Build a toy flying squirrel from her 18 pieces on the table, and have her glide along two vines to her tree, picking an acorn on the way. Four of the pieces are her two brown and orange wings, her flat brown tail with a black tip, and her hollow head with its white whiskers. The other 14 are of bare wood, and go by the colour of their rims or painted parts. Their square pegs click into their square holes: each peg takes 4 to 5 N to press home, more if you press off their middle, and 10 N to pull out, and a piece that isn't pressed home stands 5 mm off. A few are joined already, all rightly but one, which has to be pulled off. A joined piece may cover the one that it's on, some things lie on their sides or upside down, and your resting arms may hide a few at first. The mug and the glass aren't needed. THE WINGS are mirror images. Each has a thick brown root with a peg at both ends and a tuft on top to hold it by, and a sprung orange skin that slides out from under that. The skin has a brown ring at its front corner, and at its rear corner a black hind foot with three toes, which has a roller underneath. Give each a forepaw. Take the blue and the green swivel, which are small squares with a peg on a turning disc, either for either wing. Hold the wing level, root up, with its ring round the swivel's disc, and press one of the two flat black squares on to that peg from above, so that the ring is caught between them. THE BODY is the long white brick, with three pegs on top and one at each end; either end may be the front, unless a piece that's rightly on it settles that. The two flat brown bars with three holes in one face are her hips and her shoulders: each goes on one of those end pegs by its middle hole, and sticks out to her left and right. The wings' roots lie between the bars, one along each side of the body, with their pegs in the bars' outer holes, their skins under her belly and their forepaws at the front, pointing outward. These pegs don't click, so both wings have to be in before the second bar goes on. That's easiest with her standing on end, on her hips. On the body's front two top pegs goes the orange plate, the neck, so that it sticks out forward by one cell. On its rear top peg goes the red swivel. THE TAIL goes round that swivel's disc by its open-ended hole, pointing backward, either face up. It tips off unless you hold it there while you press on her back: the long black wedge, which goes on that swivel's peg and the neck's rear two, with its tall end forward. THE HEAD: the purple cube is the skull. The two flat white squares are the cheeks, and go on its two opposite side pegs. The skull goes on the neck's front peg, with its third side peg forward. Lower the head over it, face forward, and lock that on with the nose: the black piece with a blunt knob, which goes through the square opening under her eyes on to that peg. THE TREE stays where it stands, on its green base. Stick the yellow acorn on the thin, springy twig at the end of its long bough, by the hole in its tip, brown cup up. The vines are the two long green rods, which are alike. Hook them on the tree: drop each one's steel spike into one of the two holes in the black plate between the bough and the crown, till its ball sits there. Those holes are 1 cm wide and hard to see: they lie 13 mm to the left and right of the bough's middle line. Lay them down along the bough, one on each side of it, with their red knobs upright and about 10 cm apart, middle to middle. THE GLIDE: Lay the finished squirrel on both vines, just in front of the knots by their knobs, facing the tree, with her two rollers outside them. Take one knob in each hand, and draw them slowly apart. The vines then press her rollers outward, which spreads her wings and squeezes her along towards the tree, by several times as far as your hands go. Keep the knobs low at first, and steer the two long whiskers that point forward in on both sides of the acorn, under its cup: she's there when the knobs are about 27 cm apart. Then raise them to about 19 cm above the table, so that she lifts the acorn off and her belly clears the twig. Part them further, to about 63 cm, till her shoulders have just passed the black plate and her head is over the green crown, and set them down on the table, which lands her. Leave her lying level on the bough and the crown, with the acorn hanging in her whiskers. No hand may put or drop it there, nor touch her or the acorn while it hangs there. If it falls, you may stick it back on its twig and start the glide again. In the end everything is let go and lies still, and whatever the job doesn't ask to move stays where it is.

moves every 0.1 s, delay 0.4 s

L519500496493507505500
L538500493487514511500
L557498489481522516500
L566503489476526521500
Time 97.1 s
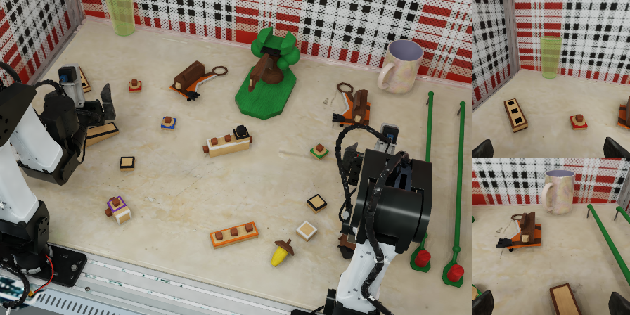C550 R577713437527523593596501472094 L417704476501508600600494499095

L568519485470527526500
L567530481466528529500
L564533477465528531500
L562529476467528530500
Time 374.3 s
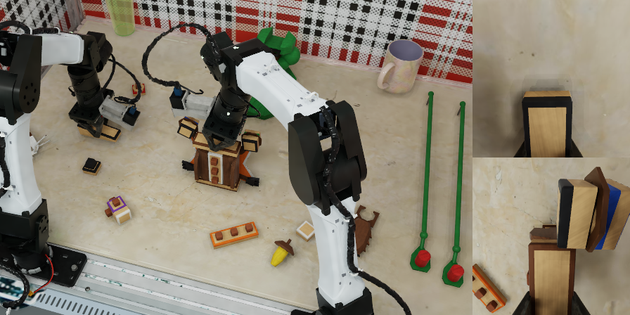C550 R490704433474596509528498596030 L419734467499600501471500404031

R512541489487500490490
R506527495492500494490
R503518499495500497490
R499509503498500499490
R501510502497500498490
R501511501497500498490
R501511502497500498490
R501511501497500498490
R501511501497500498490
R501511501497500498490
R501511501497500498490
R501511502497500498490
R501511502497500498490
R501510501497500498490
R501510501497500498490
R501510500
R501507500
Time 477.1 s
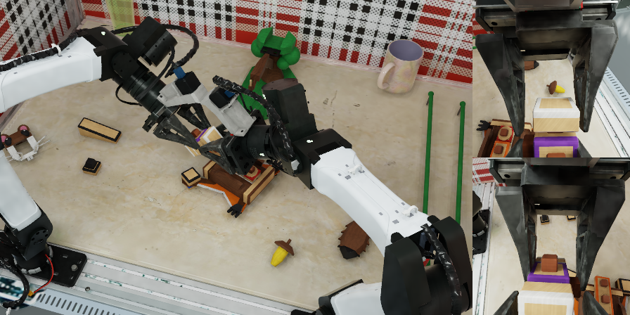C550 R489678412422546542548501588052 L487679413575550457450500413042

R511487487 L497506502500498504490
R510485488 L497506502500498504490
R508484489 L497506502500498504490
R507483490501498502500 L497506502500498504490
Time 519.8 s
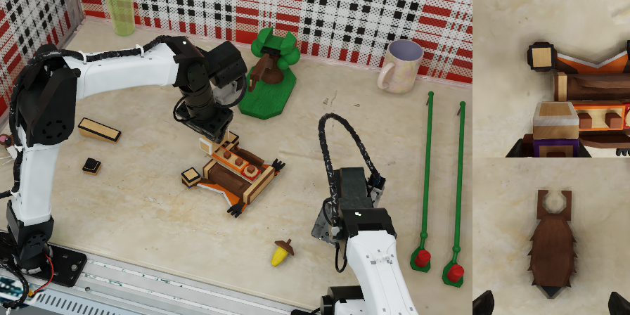C550 R559721389524585546588501453094 L489712444513597518580500440042

R500503496 L501503501
R499503496 L501503501
R499503496 L501503500
R499503496 L501503501
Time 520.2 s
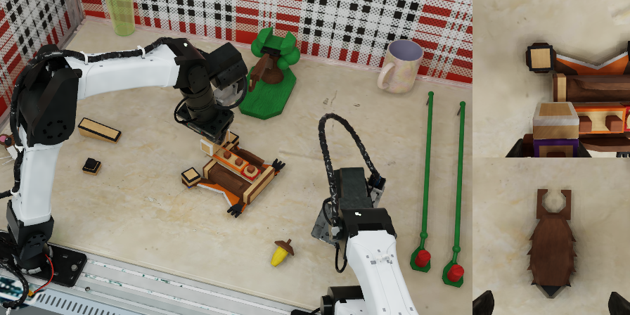C550 R559721389524585546588500453094 L489713444514597518580500440042

R500503497 L501503501
R500503497 L501503501
R499503497 L501503501
R499503497 L501503501
R499503497 L501503501
R500503497 L500502500
R500503497
R499502498
R499501498
R499501499
hold
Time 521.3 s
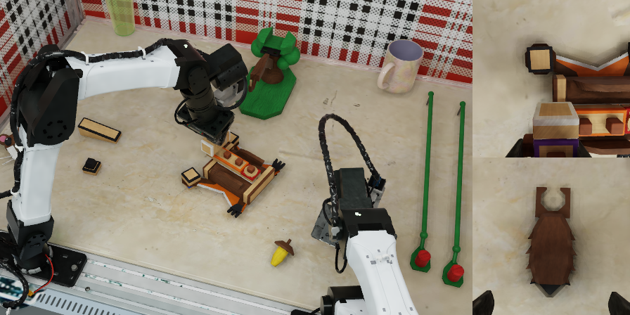C550 R559721388524586545588500453094 L489713444514597519580500440042

L500501500
L500502500
L500503500
L500503500
L500504500
L500505500
L494516495498500504490
L487527490495500508490
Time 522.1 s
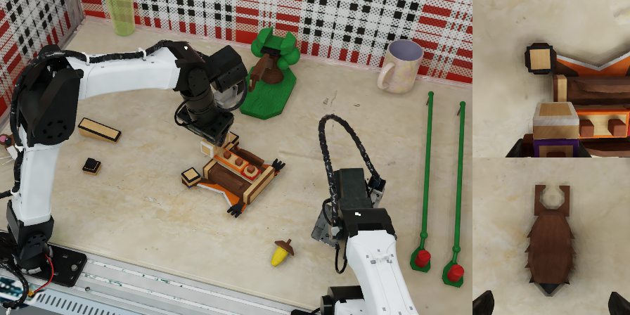C550 R559722388524586545588500452094 L489714444514597519580500440042

L481534486492500511490
L475540482489500514490
L473541480488500515490
L471543479487500517490
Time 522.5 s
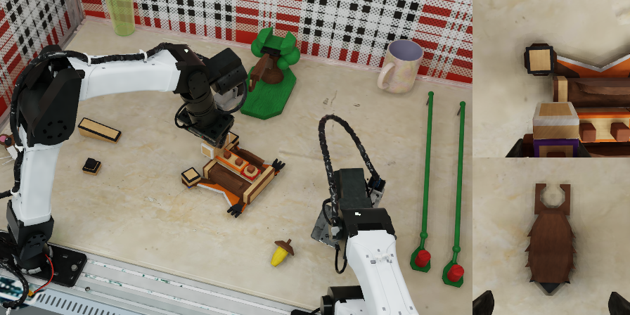C550 R559722388524586545588500452094 L489716444514597519580500440042

L471543479487500517490
L471543479487500517490
L481530486491500511490
L490517493495500506490
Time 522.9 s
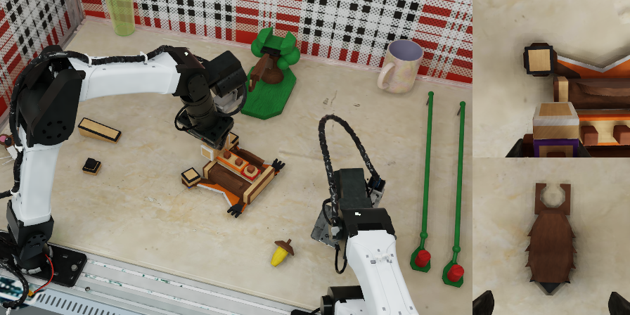C550 R559722388524586544588500453094 L489717444514597520580500440042

L495509496497500503490
L500500500499500500490
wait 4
R500500500500500500488 L500501500499500500514
R500500500500500500488 L500501500499500500507
R500500500500500500493 L500501500499500500506
hold
hold
hold
